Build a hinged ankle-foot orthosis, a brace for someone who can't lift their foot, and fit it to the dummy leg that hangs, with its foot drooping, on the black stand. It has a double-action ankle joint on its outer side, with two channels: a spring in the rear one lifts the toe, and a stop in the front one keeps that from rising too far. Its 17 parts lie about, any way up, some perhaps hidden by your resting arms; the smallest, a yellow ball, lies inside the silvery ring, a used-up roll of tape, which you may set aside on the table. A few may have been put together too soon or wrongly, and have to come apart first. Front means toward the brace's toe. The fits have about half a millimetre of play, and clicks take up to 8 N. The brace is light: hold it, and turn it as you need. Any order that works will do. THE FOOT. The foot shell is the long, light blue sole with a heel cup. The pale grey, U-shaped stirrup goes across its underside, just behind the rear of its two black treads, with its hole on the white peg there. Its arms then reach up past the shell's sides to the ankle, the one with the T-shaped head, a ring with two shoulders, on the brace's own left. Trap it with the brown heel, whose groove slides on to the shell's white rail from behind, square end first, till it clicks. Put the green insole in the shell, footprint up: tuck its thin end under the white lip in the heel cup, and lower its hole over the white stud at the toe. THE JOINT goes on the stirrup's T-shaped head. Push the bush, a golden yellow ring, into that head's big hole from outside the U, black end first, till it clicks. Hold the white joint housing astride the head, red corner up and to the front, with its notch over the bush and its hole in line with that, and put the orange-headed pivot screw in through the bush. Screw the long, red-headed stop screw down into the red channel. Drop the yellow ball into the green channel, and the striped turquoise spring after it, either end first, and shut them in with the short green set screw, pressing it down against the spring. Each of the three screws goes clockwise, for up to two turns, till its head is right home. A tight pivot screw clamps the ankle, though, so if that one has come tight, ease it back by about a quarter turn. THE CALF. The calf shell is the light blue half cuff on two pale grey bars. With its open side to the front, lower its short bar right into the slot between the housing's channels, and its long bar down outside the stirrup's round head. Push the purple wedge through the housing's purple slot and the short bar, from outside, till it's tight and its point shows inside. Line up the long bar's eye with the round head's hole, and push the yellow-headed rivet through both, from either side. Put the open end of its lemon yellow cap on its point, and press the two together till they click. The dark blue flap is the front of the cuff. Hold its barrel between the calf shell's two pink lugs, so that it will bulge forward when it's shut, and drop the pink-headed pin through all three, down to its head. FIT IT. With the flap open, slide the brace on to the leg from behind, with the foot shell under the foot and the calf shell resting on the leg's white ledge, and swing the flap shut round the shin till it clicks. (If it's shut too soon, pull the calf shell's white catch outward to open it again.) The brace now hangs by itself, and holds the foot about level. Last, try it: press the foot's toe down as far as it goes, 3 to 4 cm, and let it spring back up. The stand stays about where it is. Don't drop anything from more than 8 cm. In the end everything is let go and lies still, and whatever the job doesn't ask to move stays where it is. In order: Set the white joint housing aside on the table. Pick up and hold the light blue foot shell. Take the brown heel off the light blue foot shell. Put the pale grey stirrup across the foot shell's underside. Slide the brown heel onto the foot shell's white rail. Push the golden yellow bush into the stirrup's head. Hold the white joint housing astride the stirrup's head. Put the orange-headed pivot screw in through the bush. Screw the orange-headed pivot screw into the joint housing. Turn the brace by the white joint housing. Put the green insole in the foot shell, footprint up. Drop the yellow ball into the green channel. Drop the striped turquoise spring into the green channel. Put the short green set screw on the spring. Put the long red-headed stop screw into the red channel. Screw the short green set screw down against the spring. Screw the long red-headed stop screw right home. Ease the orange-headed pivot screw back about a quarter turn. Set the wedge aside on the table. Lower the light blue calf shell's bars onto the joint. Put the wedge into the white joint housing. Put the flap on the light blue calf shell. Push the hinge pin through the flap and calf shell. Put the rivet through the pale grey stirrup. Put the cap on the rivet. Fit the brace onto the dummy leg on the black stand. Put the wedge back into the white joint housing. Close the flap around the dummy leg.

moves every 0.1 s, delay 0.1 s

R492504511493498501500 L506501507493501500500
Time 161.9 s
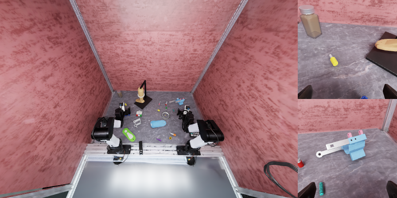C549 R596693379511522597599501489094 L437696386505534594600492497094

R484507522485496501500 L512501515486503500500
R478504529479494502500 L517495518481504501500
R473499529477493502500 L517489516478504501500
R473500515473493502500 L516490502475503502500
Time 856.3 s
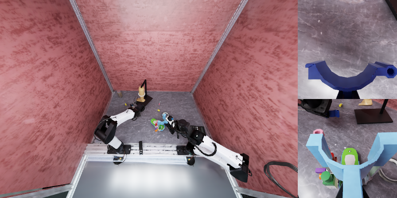C549 R536676330436549559567498575014 L465700362480587544592502539008

R497500498 L530473488501517497492
R497500498 L532470486502519496492
R497500498 L532470483502520496492
R497500498 L529474484502518496492
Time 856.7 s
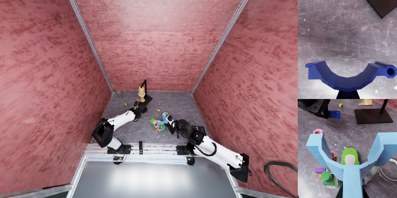C549 R536676330436549559567498575014 L474695356489588547598501520008

R497500498 L530472482502519496492
R497500498 L530470480502520496492
R497500498 L526473483502518496492
R497500498 L526471480502519495492
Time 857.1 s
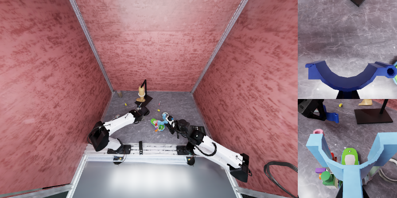C549 R536676330436549559567498575014 L481689349499588548600500501008

R497500498 L526470476502521495492
R497500498 L523474479502518496492
R497500498 L524471476502519495492
R497500498 L523471474502520495492
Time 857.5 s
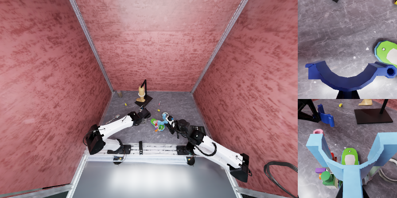C549 R536676330436549559567498575014 L486685342508588547599500483008

R497500498 L521474478502517495492
R497500498 L520474478502517495492
R497500498 L519476481502516495492
R497500498 L519476480502516495492
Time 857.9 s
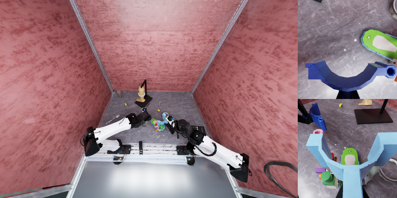C549 R536676330436549559567498575014 L491681335517588545594499467008

R497500498 L518476482502514495492
R497500498 L518479489502510495492
R497500498 L519483494502506495492
R497500498 L518486497502504495492
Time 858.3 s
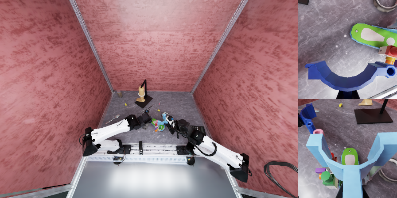C549 R536676330436549559567498575014 L494678330522587544590499457008

R497500498 L519488499501503495492
R497500498 L519489500501502495492
R497500498 L519489501501502495492
R497500498 L519488500502502494492
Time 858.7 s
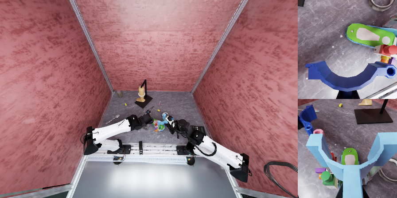C549 R536676330436549559567498575014 L496678329522588543589499454008

R497500498 L517488501502501494492
R497500498 L515487502502500494492
R497500498 L514486503502500494492
R497500498 L513486503502499493492
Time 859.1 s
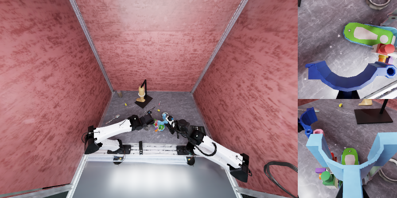C549 R536676330436549559567498575014 L498678329523588542588500453008

R497500498 L512487503502499494492
R497500498 L511487503502500494492
R497500498 L510489503502500494492
R497500498 L507493502501500496492
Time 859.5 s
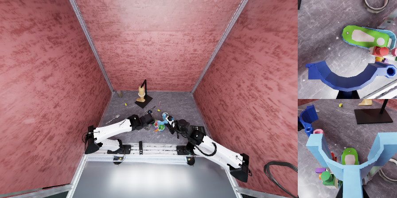C549 R536676330436549559567498575014 L499676329525587543588497453008

R497500498 L504496501
R497500498 L503497500
R497500498 L502499500
R497500498
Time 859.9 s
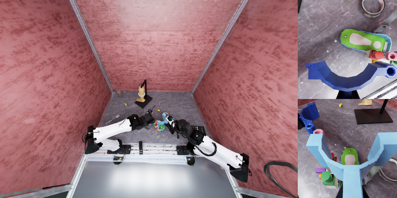C549 R536676330436549559567498575014 L500675330527586544589496454008

R497500498
R497500498
R497500498
R497500498 L501503500500499495492
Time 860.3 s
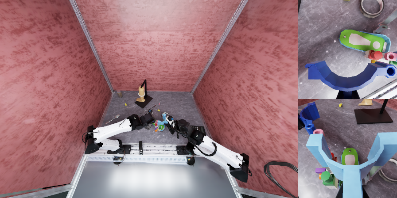C549 R536676330436549559567498575014 L501675330527586544588496453008

R497500498 L502505501500499491492
R497501498 L503507501501498487492
R497500498 L503507500500498485492
R497500498 L505506502501498483492
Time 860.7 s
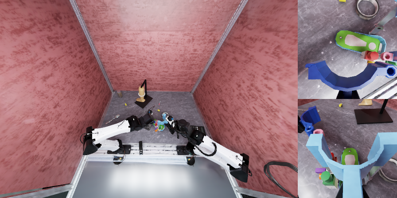C549 R536676330436549559567498575014 L502676329535583543588487453008

R497500498 L507505502501498482492
R497500498 L510503502501499486492
R497500498 L513500501501500491492
R497500498 L511501503501499494492
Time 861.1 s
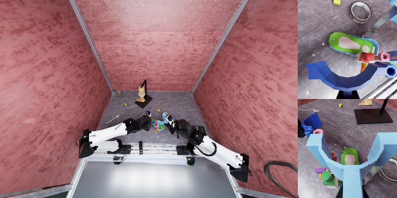C549 R536676330436549559567498575014 L504677329546577544585476454008

R497500498 L506506502500499497492
R497500498 L503509501500500501492
R497500498 L500510500499500505492
R497500498 L500507500499500509492
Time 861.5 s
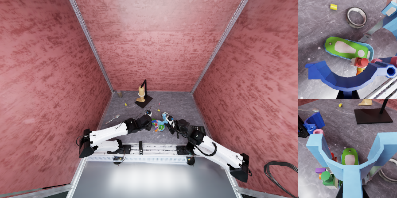C549 R536676330436549559567498575014 L506678329546577544585474455008

R497500498 L499501500499500512492
R497500498 L497496500500500515492
R496500497500497500490 L496496499499500516492
R495501496500496500490 L497496498499501515492
